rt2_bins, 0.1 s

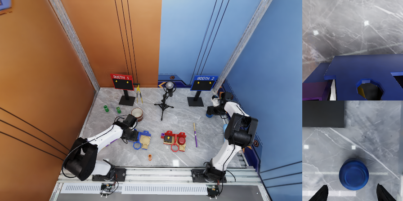R 426 -430 66, 38 0 -93, 0 -100 0, 69. L 230 185 38, 18 -11 -98, -19 -98 8, 63. Camera -122 41 892, 63 1 -78, 1 -100 -1

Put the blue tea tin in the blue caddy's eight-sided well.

0 130 127 125 127 127 128 67 128 128 128 128 128 128 87
